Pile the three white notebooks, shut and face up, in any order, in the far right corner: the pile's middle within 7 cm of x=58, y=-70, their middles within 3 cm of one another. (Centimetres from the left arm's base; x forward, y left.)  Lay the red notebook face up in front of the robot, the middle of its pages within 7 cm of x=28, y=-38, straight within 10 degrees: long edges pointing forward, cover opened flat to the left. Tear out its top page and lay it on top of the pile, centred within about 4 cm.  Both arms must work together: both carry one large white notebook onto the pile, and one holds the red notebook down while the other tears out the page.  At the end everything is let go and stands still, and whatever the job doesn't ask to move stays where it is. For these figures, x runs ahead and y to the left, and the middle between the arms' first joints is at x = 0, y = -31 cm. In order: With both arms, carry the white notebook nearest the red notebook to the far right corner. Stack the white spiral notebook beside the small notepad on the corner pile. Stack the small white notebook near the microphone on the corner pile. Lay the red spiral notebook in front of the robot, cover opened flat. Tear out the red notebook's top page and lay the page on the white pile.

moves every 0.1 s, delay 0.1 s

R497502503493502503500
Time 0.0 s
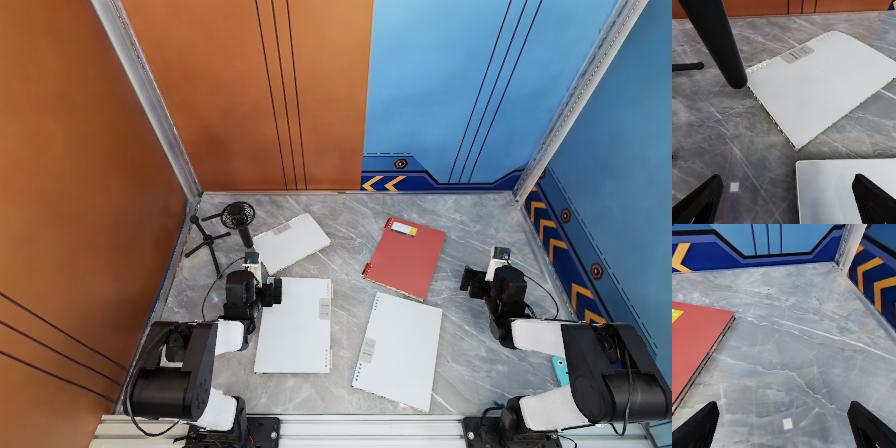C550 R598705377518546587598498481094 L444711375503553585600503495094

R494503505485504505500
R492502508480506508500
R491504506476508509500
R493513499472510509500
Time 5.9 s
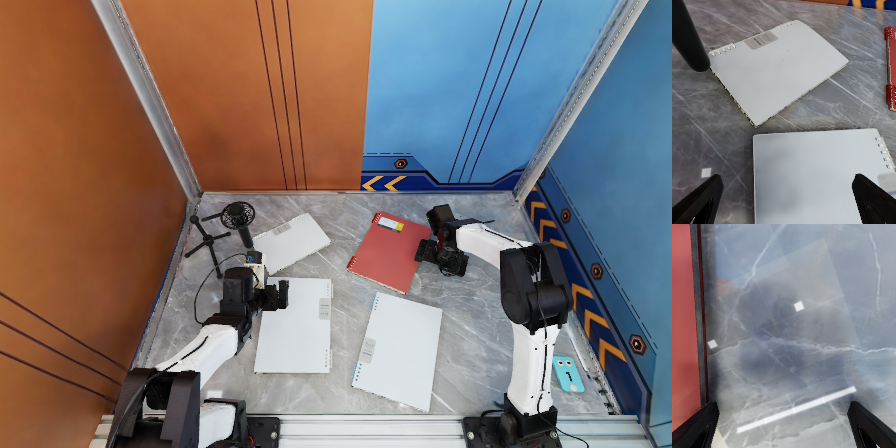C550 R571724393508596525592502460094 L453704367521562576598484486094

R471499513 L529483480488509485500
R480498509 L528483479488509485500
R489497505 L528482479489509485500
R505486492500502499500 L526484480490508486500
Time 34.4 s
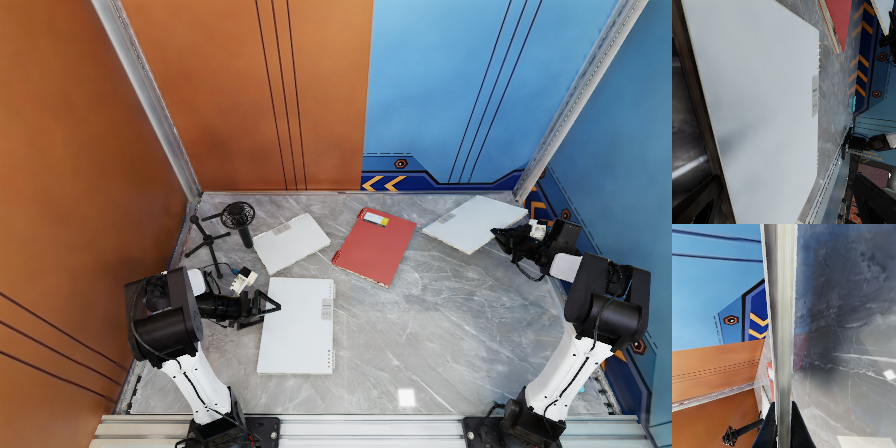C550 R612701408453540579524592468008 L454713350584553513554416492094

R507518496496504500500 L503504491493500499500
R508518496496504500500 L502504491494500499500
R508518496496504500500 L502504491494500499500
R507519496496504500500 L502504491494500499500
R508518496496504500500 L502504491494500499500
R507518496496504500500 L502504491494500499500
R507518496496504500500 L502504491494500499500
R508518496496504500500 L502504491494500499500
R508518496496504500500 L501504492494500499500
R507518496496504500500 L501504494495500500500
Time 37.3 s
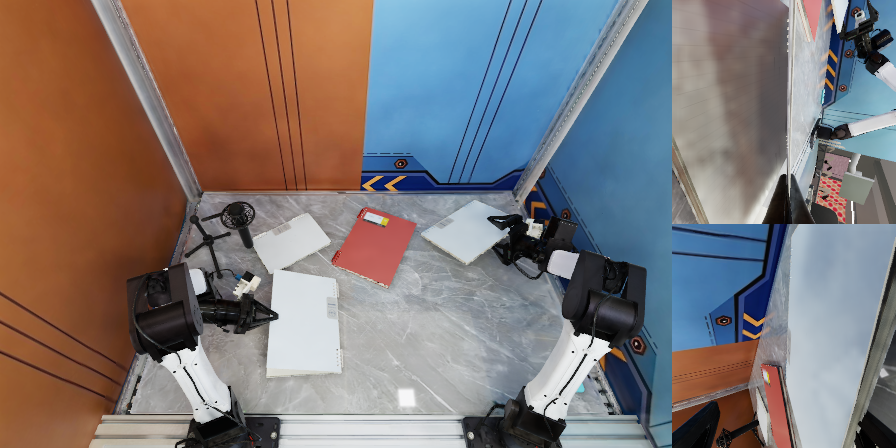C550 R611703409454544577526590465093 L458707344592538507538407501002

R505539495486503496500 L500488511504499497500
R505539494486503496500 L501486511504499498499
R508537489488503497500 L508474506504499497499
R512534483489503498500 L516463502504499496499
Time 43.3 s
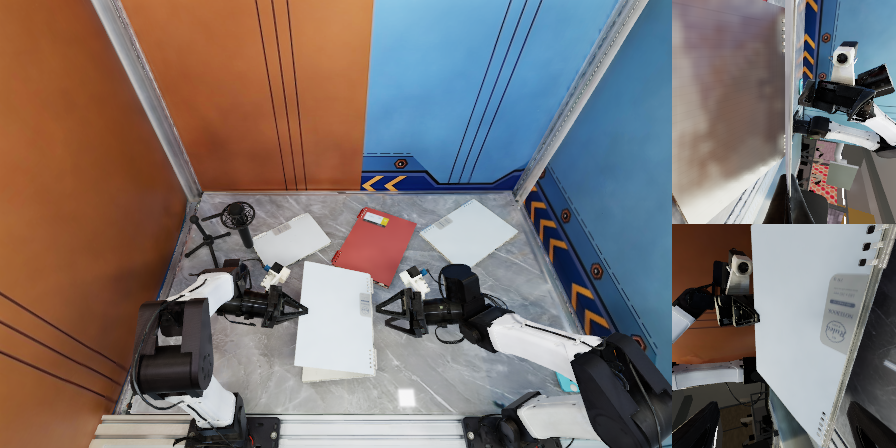C550 R522690337405531506532595504093 L478692341595531500531405498002

R509525501493506494500 L500499502
R509526501492506493500
R509526501492506493500
R509526501492506493500
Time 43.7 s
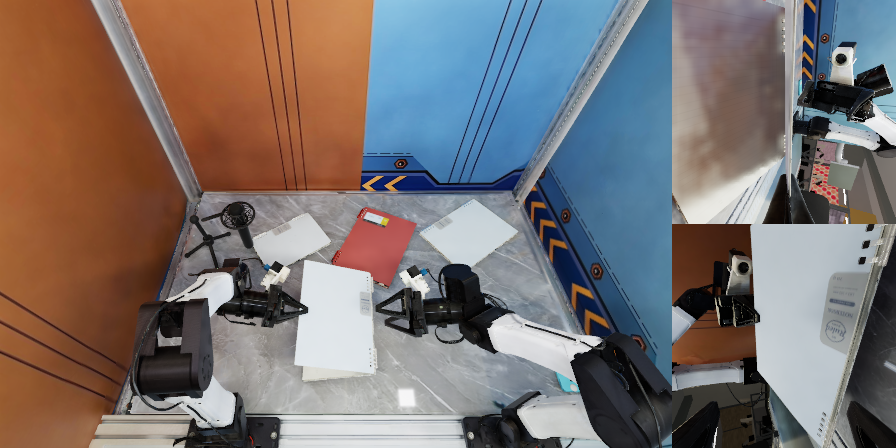C550 R522689337405531506531595504093 L479692341595530501530405497002

R509526501492506493500
R509526501492506493500
R509524500493505494500
R507518499494504495500
R504509500497503497500
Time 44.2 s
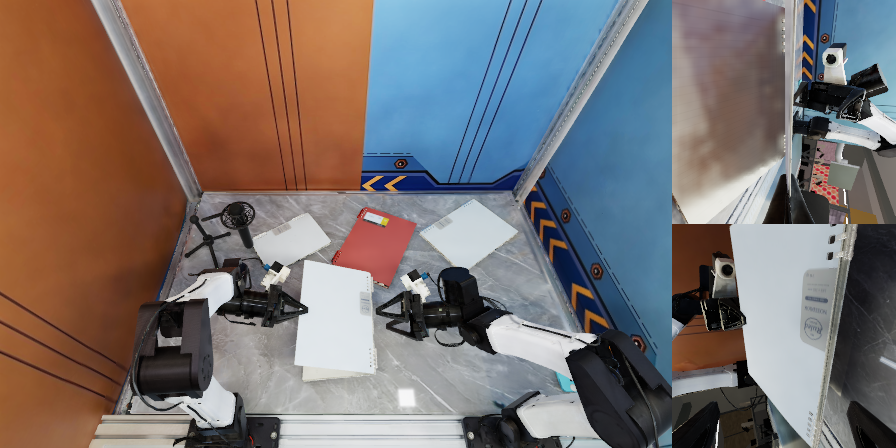C550 R523693337406535507535594500093 L479692341595530501530405496002

R503504501
R502503501
R502503500
R502502500
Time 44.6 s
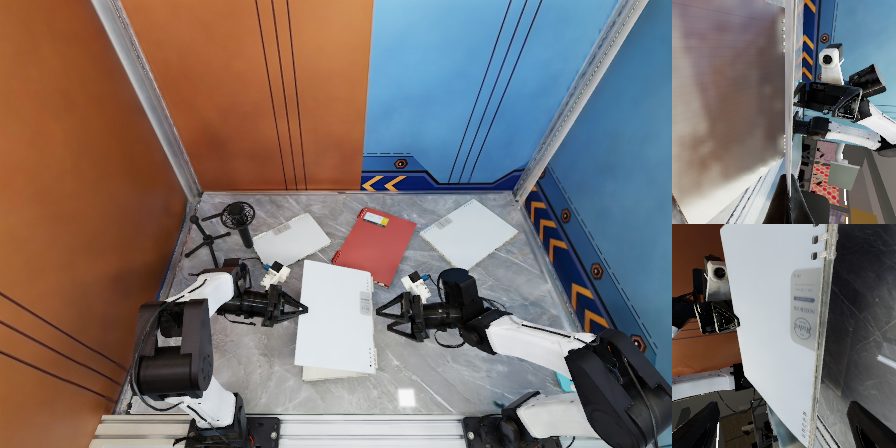C550 R524695337407537509537593498093 L479692341595530501530405496002

R502502499
R502502499
R502502499
R502502500
R502502500
R502502499
R501502499
R501501499
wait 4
R490508504499499500500
R481514508500497501500
R476517511500497501500
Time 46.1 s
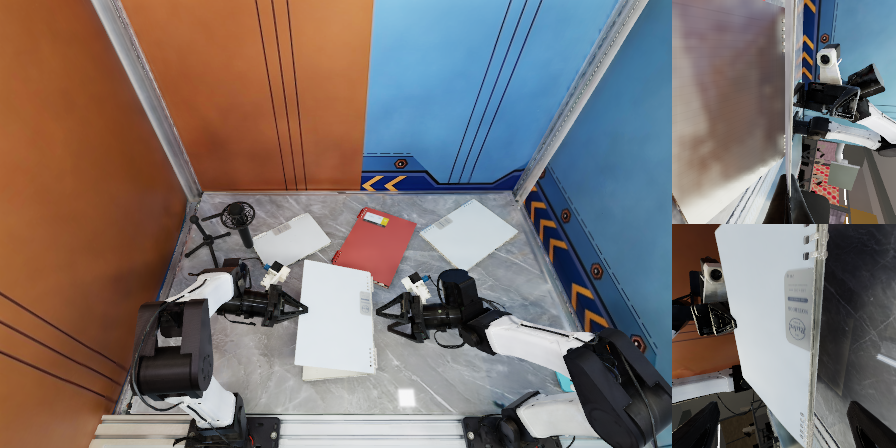C550 R524696337408537509537593496093 L479692341595530501530405496002

R480505512503498502500
R479491515507498504500
R479485516507498504500
R478489515506498503500
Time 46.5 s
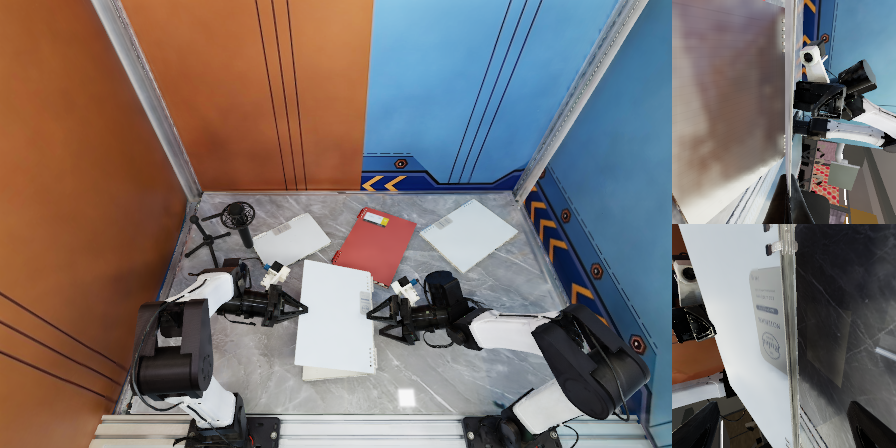C550 R518703338408539505539592494093 L479692341595530501530405496002

R481493512504498502500
R484495510503499502500
R486495509503499502500
R486494509503499502500
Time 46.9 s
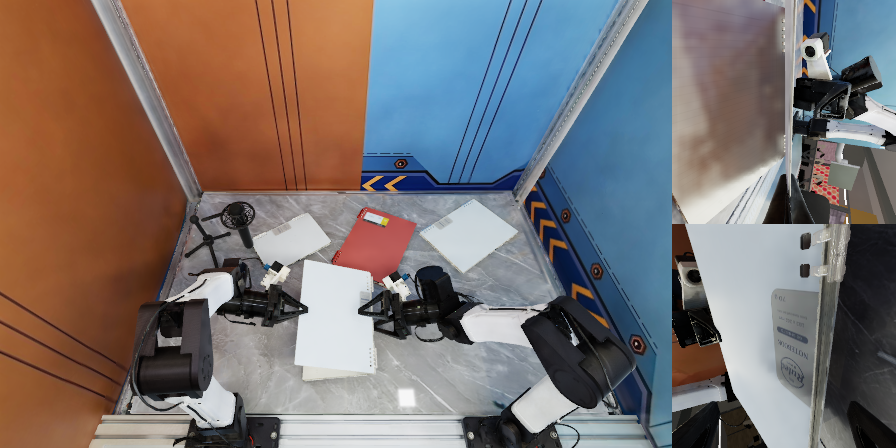C550 R514702340408539504538592496093 L479692341595530501530405496002

R486493509503498502500
R486493509503498502500
R489495507503499502500
R492496505
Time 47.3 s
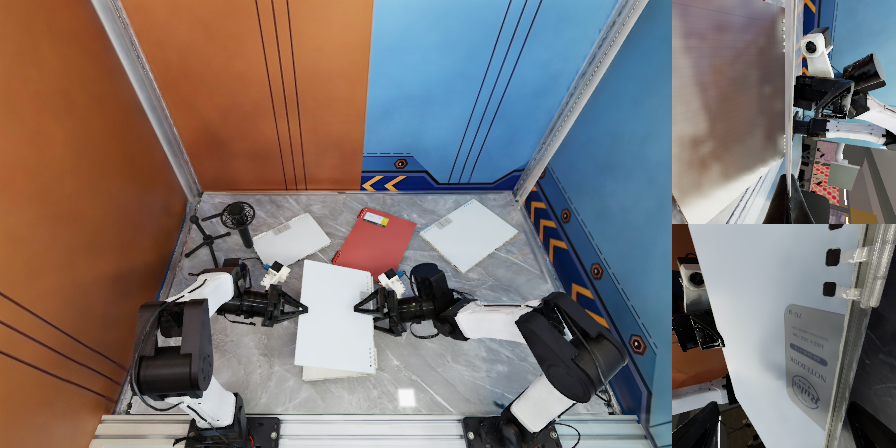C550 R511701342408538503538592497093 L479692341595530501530405496002

R494497504
R494496505
R494496504
R494496504502499502500
R494496504502499502500
R494496504503499502500
R494496504503499502500
R494496504503499502500
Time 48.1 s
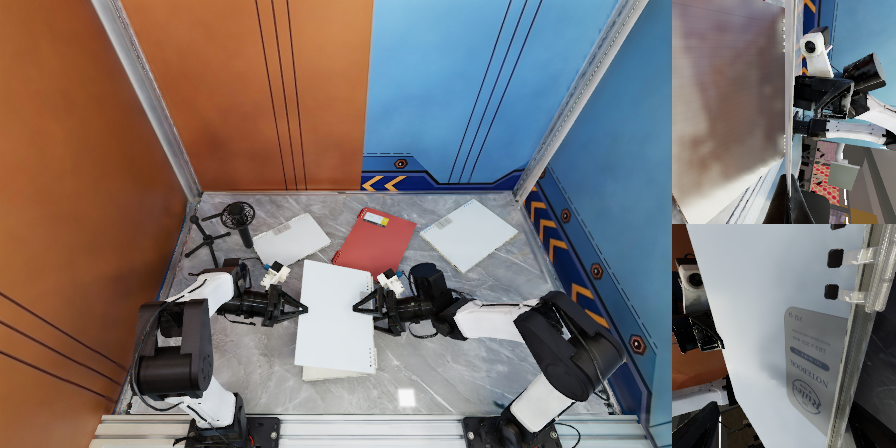C550 R511702342408538503538592496093 L479692341595530501531405496002

R495496504503499502500
R495496504502499501500
R495496504
R495495503
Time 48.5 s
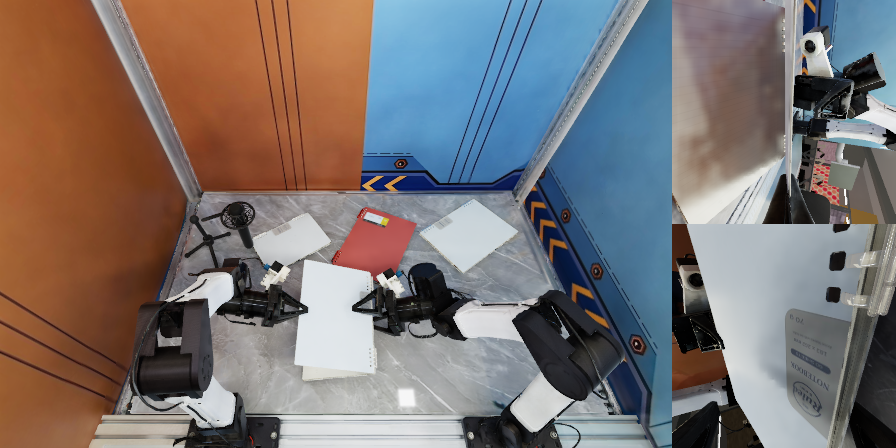C550 R511702342408538503538593497093 L479692342595531501531405496002

R496497502
R497498501
R497498502
R497498502
R498500502501499501460 L485496500500500500540
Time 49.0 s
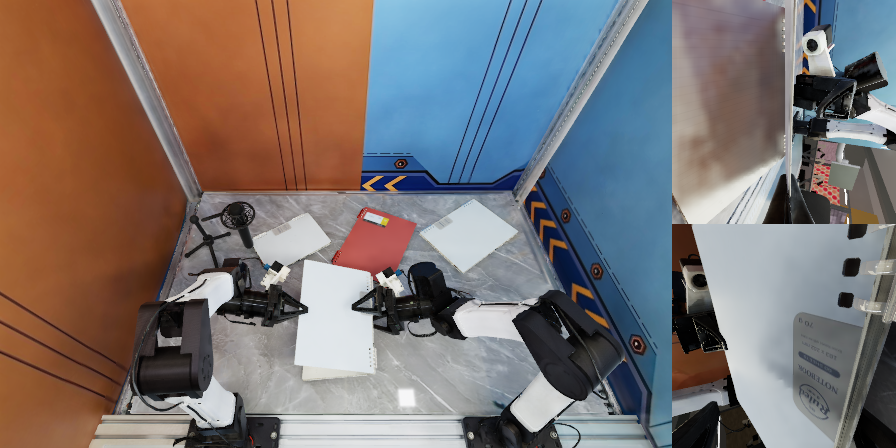C550 R510701342407537503537593497093 L478692342595531501531405496002

R498502502501499501460 L471491500500500500540
R499502502502499501460 L464490499503495502540
R499501502502499502460 L467496489503492504540
R500500502503499502460 L482501482506494506540
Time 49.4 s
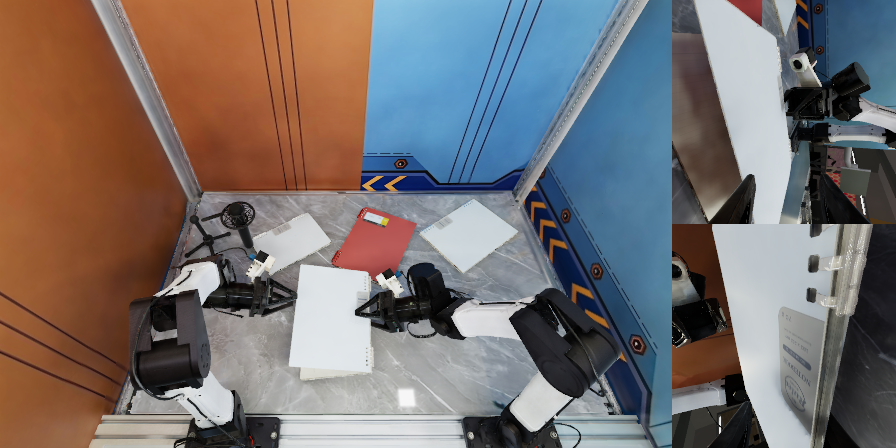C550 R510703342408539503538592496037 L470687346595530510532406486057

R500501502503499502480 L493502483509497507527
R501501501503499502500 L503507488512500508511
R500499501504498503500 L507512493514501508500
R499497502505498504500 L509514496515502508500
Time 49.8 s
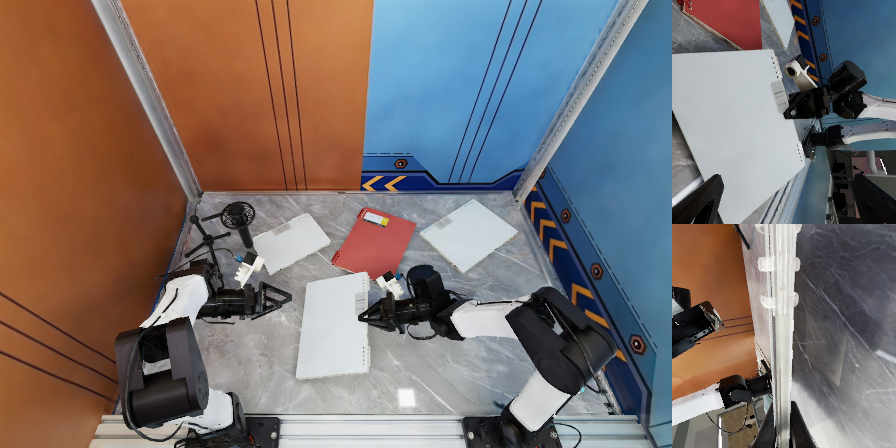C550 R511705342408540502540592494009 L467684344593533519537411472094

R500498502505498504500 L511514499516502509500
R504488506505501507500 L510513502516501509500
R508478510505504510500 L510514502517501509500
R511469513505507513500 L508513504517500509500
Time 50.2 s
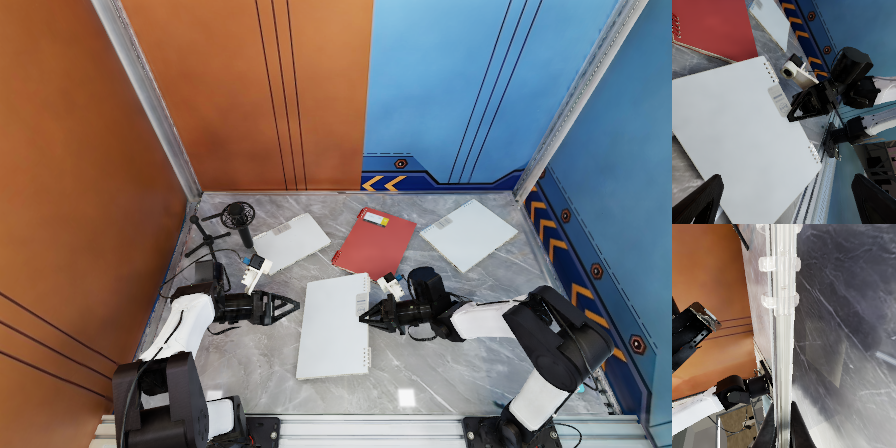C550 R511706342408540503539592495009 L470685342591535523542423451094

R511461515506508515500 L508513505518500509500
R511456515507509516500 L508513506519499509500
R510453516509510516500 L508512506519499509500
R513456516509511515500 L508512507520499509500
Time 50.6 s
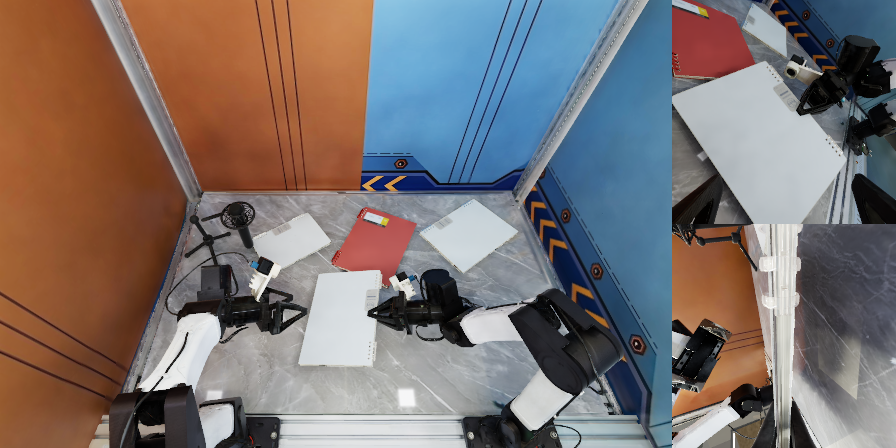C550 R517704345407534513532594487008 L475685342589535529545444431094

R515460516509512513500 L508511508520498509500
R517464517509513511500 L508511509521498509500
R518465517509514510500 L508510509521498509500
R518466517509514510500 L507509510522498509500
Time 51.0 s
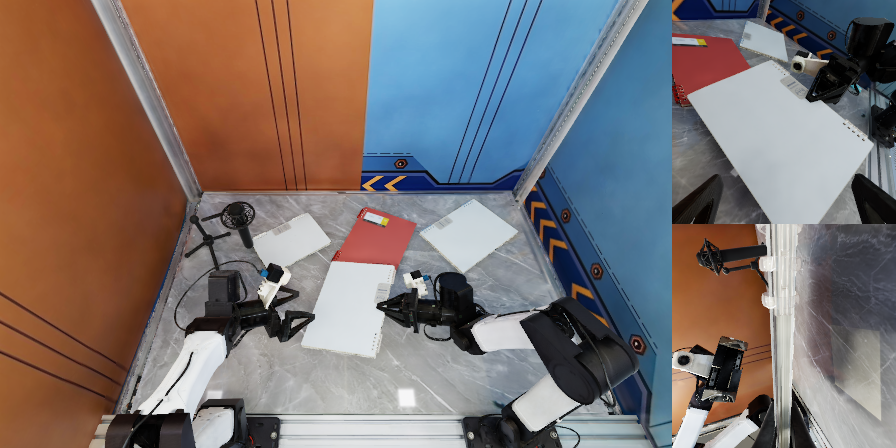C550 R523700348407528525524595482008 L479686342588535534545465418094

R519466517509514510500 L507508510523498510500
R520467517508515509500 L508509510524497511500
R520466517509515509500 L509509510524497512500
R520465516509515509500 L510509510523496513500
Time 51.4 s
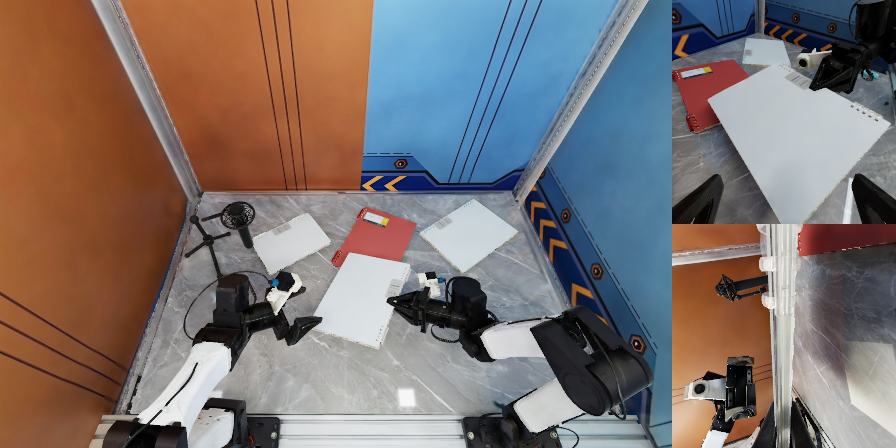C550 R530698351411526539518596477008 L483687342586533539544490411094

R521466517509515509500 L510509511523495513500
R521467517509515508500 L510509511523494513500
R522467517509516508500 L509510512523494514500
R522466516509516508500 L508510512524493514500
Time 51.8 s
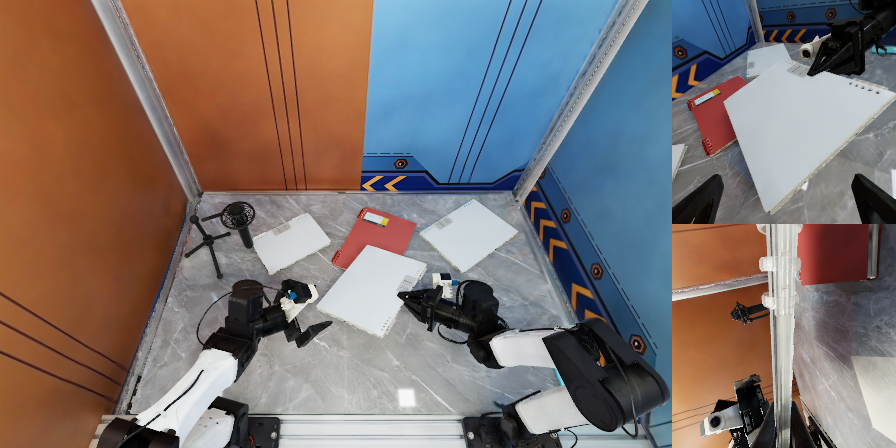C550 R536696354418524551511596473008 L489688342584533544540517410094

R522466516509516508500 L507509513524493514500
R523466517510516508500 L507510512524493514500
R523467517509516507500 L507511513523493514500
R524468516509516507500 L507510513523493513500
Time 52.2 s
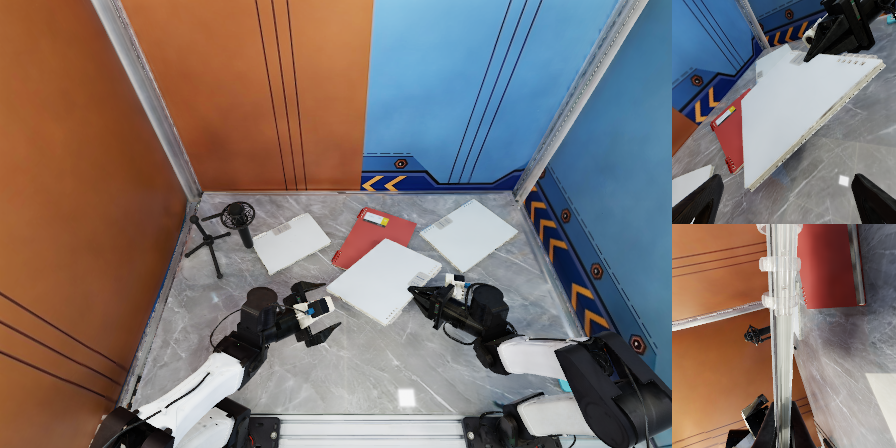C550 R543694357426522563503595470008 L494688343580531551535544417094

R524467516509516507500 L507510513524493513500
R518475511507511504500 L507508512524493513500
R511482508506507502500 L507507512525493513500
R506488505504504500500 L507505511525493512500
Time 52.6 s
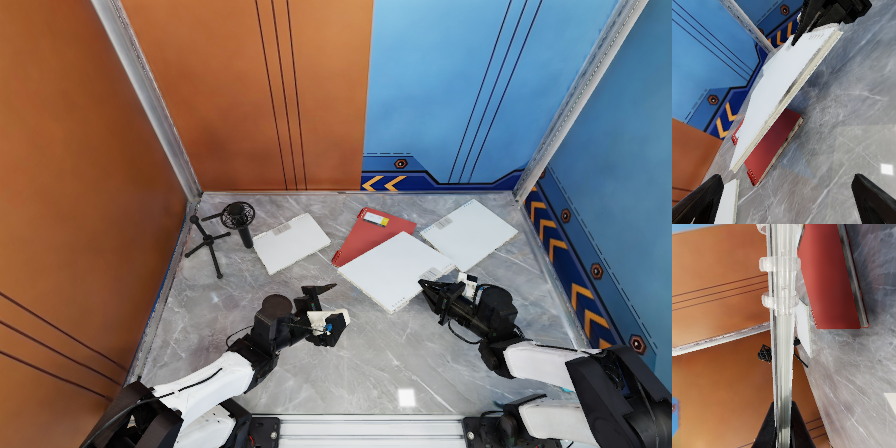C550 R549691360434520573496595471008 L499690344577529556526566430094

R503491503504502499500 L506505511525493512500
R503491503504501499500 L507504512525494511500
R502489503505501498500 L509502514524495511500
R501485504507500499500 L515500519522497509500
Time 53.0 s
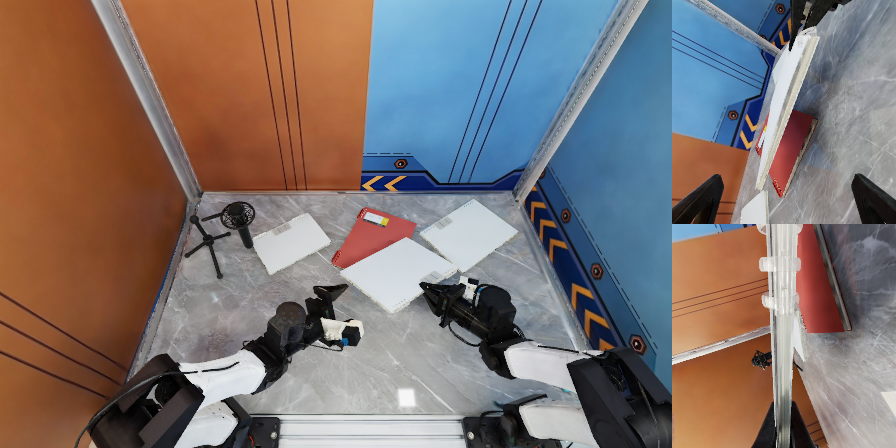C550 R550694359436526573498594465008 L505692345575525561515584448094

R501482505509500500500 L519496523520499507500
R500478506510500500500 L518490523516500504500
R500477506511500500500 L516487521513500501500
R500477506511500501500 L513490517509501500500
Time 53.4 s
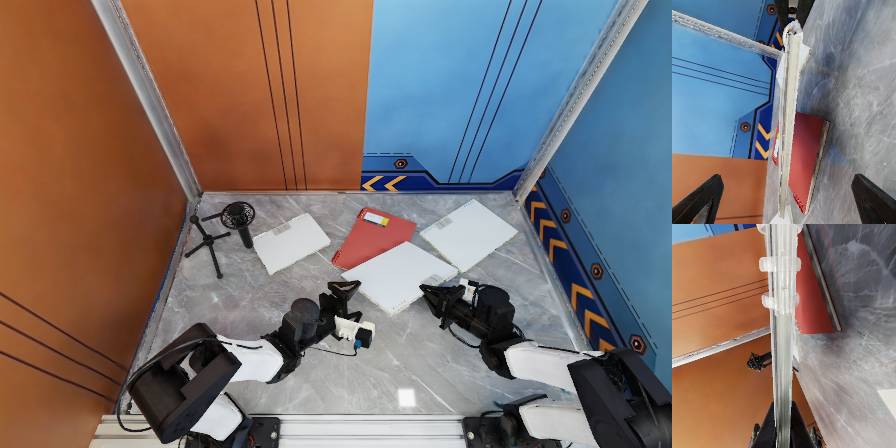C550 R551696359437529572499593462008 L511693350575522563504593463094

R500475507511500501500 L512498515505501501500
R500475507512500501500 L510502512503501501500
R500475507512500501500 L508503510
R500475507512500501500 L506504509501500500500
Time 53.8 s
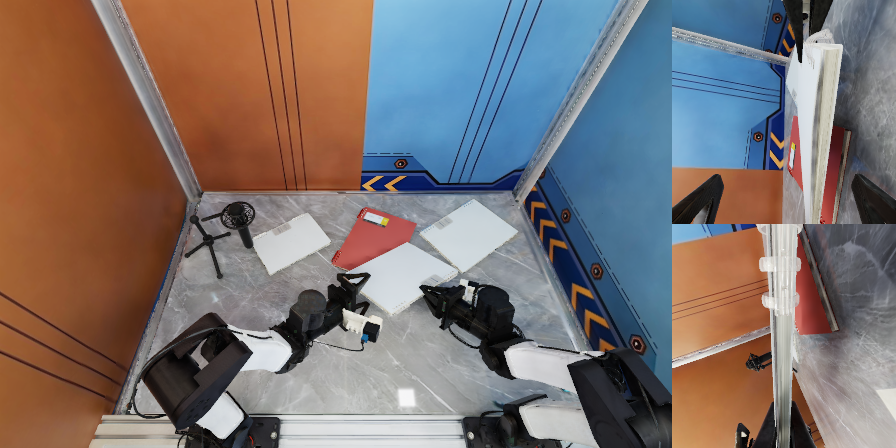C550 R551697359437529572499592462008 L515690354577519561501595470094

R500475507512500501500 L506504509500500500500
R500475507512500501500 L506504510500500500500
R500475507512500501500 L505505510500499500500
R500475507512500501500 L502508509
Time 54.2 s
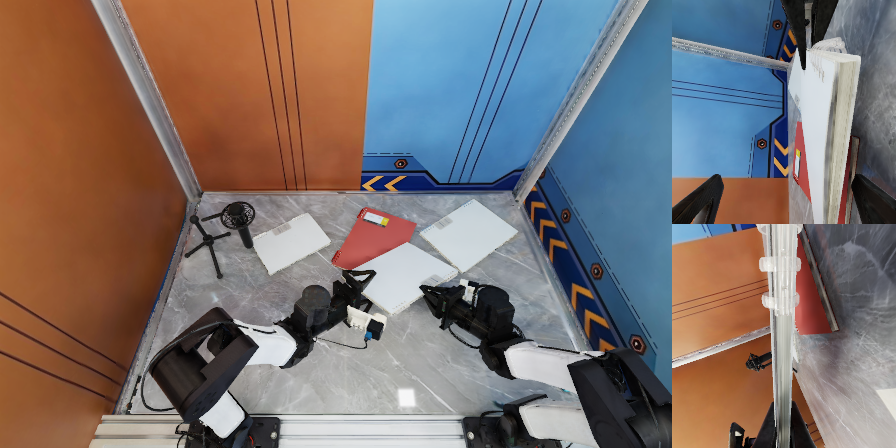C550 R551697359437529572499592462008 L519689355579518559498596473094

R500475507511500501500 L499510507498497500500
R499477506510500502500 L497508506498497500500
R499482505508500502500 L497507506497497499500
R499486505506500501500 L497507506497497499500
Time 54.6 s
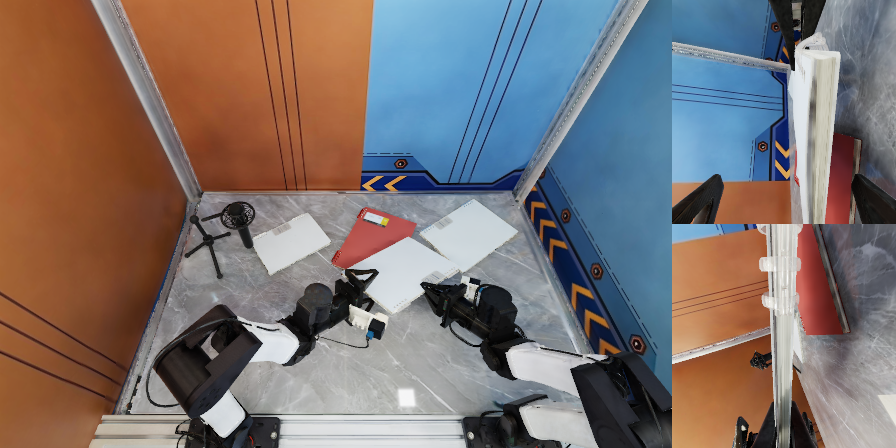C550 R551694359437525573499594467008 L520689356579518558497597474094

R499489504505500501500 L496507506497496499500
R499490504504500501500 L496508506497496499500
R499490504504500501500 L496508506497496499500
R499490504504500501500 L496508507497496499500
R499490504504500501500 L496508507497496499500
R499490504504500501500 L496508507497496499500
R499490504504500501500 L495508507497496499500
R499490504504500501500 L496508507497496499500
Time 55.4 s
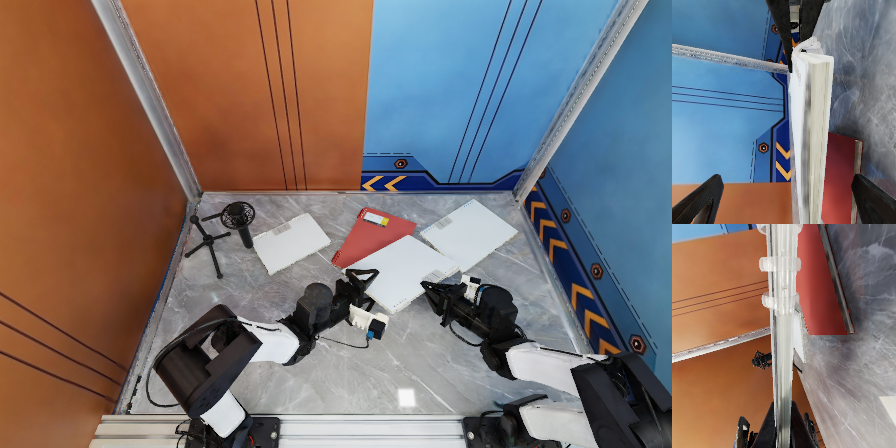C550 R551693360437524574499595468008 L520689356580518558497597474094

R499491503503500501500 L496506506497496499500
R499493503 L497503504498496498500
R499495502 L497503504498496498500
R500495502 L497503504498496498500
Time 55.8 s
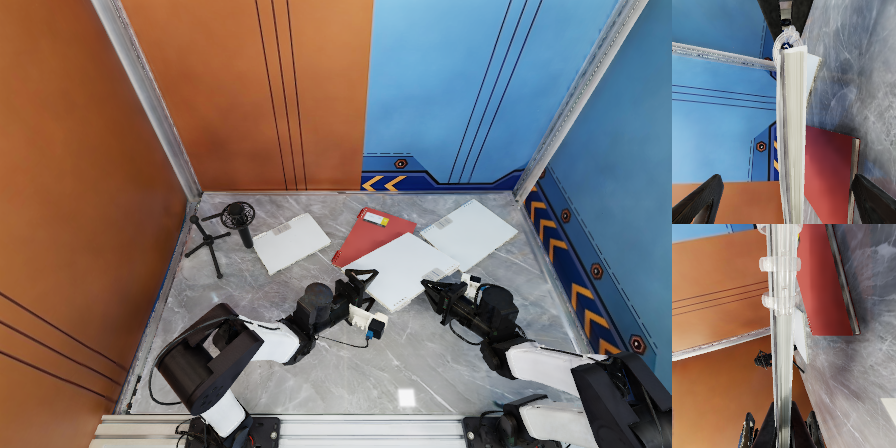C550 R551692360437523574499595470008 L520690356579519558496596474094

R500495502 L497503504498496498500
R499495502 L497503504498496498500
R499495502 L497504504498497498500
R499495502 L498503502498498499500
R499495502 L498503501
